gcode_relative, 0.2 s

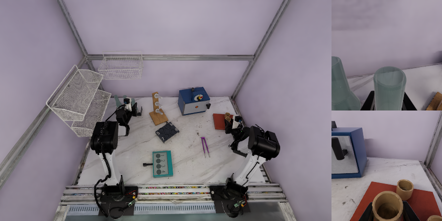R 431 -401 88, 98 13 -12, 13 -99 3, 36. L 542 274 143, 97 -23 -5, -23 -97 2, 28. Camera -120 54 882, 63 -1 -78, -1 -100 1

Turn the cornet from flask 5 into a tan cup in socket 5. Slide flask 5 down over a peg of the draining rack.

T1 G91 G1 X7.8 Y30.4 Z15.8 A-6.9 B-2.5 C5.5 S23.8
T2 G91 G1 X-34.0 Y-18.6 Z0.8 A-1.0 B4.4 C-4.9 S15.3
